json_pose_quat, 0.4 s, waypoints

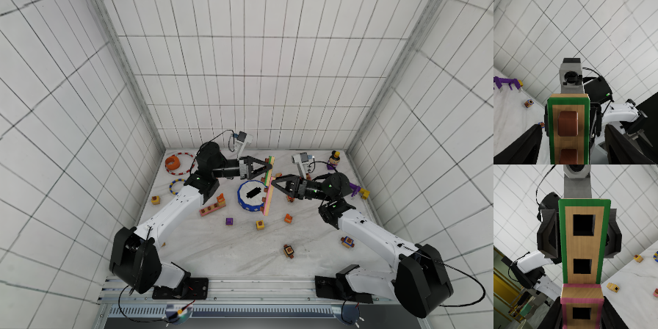R 249 -30 362, 12 98 16, 70 3 -71, 31. L 284 -5 402, 6 -100 3, -72 -2 70, 54. Camera -129 61 893, 65 0 -76, 0 -100 0
{"right": {"position": [0.249, -0.030, 0.362], "rotation": [0.686, -0.616, -0.207, -0.327], "gripper": 0.031}, "left": {"position": [0.284, -0.005, 0.402], "rotation": [0.652, 0.649, -0.250, 0.301], "gripper": 0.054}}

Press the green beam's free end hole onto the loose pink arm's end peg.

{"right": {"rotation": [0.686, -0.616, -0.206, -0.327], "gripper": 0.000}, "left": {"position": [0.287, -0.009, 0.400], "rotation": [0.652, 0.654, -0.243, 0.296], "gripper": 0.055}}
